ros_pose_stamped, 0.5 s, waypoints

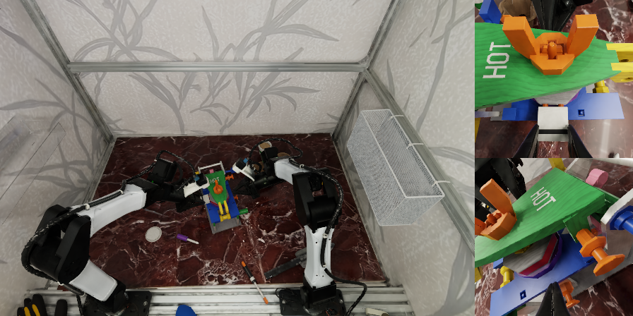R 360 -67 95, -14 88 -46, 90 -8 -43, 0. L 315 61 118, 21 -67 -71, -96 -29 0, 29. Camera -121 -72 892, 63 0 -78, -1 -100 0
right_pose: {position: {x: 0.3604, y: -0.0668, z: 0.0951}, orientation: {x: -0.700, y: -0.488, z: -0.229, w: 0.469}}
right_gripper: {position: 0.0000}
left_pose: {position: {x: 0.3150, y: 0.0609, z: 0.1182}, orientation: {x: 0.742, y: -0.550, z: 0.308, w: 0.225}}
left_gripper: {position: 0.0292}

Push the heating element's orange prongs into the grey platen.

right_pose: {position: {x: 0.3528, y: -0.0611, z: 0.1057}, orientation: {x: -0.693, y: -0.483, z: -0.226, w: 0.484}}
left_pose: {position: {x: 0.3151, y: 0.0608, z: 0.1181}, orientation: {x: 0.744, y: -0.549, z: 0.308, w: 0.225}}
left_gripper: {position: 0.0000}
